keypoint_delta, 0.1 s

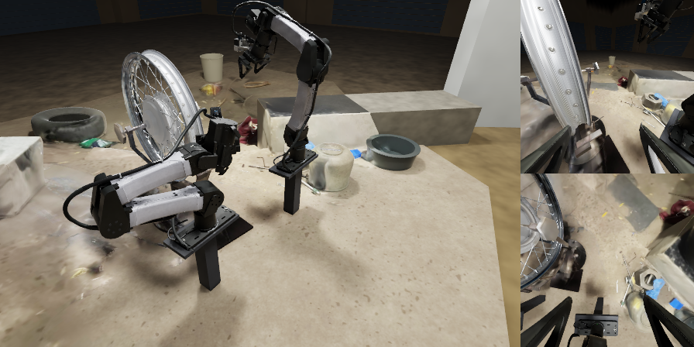R -46 347 1316, -38 88 28, 59 0 81, 92. L -142 449 930, -19 13 97, 98 -1 19, 86. Camera 904, 0 53 84, 100 0 0

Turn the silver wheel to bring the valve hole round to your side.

R500500500 L502509496502495502494498498
